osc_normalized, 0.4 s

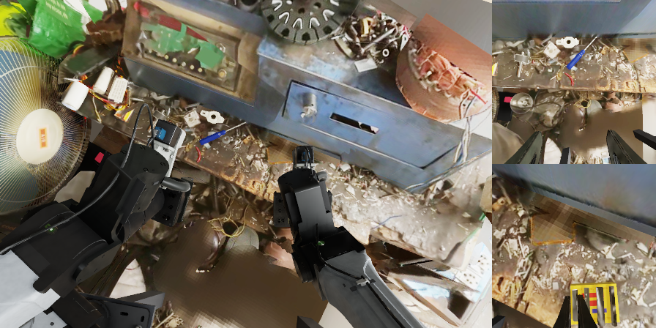R 296 -104 25, 57 10 -82, 18 -98 1, 8. L 259 118 138, 57 -13 -81, -23 -97 0, 63. Camera 135 -30 708, 28 5 -96, 16 -99 0

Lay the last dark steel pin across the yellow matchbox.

[-0.008, 0.000, 0.215, 0.059, -0.102, 0.000, 0.81, 0.000, 0.000, 0.000, 0.000, 0.000, 0.000, -0.38]
